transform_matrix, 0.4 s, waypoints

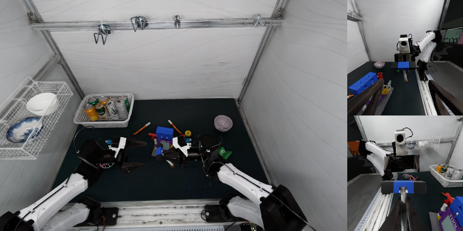R 175 -23 257, 0 100 -2, 100 0 -6, 10. L 169 65 286, 1 -100 5, -100 -1 0, 88. Camera -138 -58 879, 65 -1 -76, -2 -100 -1
right matrix: 0.058 0.998 -0.003 0.175 0.024 0.002 1.000 -0.023 0.998 -0.058 -0.024 0.257; gripper: 0.010
left matrix: -0.002 -1.000 0.011 0.169 0.052 -0.011 -0.999 0.065 0.999 -0.001 0.052 0.286; gripper: 0.088

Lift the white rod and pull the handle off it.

right matrix: 0.003 1.000 -0.013 0.169 -0.027 0.013 1.000 -0.007 1.000 -0.002 0.027 0.261; gripper: 0.005
left matrix: -0.014 -1.000 0.005 0.169 0.044 -0.005 -0.999 0.065 0.999 -0.014 0.044 0.286; gripper: 0.089
